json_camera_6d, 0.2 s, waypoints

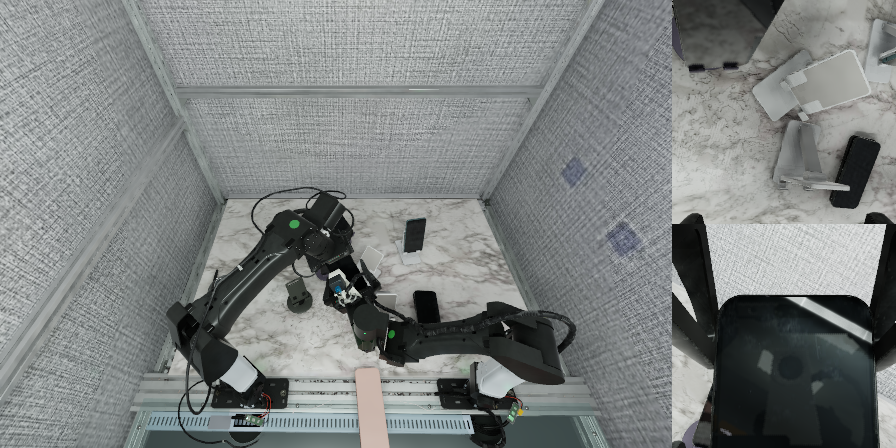R 26 132 745, -26 -72 64, 86 -47 -17, 98. L -1 86 742, 32 31 90, 87 -46 -15, 73. Camera 876, -1 -64 -77
{"right": {"position": [0.026, 0.132, 0.745], "rotation": [-0.429, -0.511, -0.745, 0.864, -0.473, -0.173], "gripper": 0.098}, "left": {"position": [-0.001, 0.086, 0.742], "rotation": [-0.367, -0.833, 0.415, 0.874, -0.461, -0.153], "gripper": 0.073}}

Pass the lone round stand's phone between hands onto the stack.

{"right": {"position": [0.024, 0.132, 0.746], "rotation": [-0.422, -0.509, -0.750, 0.869, -0.462, -0.176], "gripper": 0.056}, "left": {"position": [-0.002, 0.084, 0.740], "rotation": [-0.366, -0.835, 0.411, 0.873, -0.461, -0.159], "gripper": 0.032}}
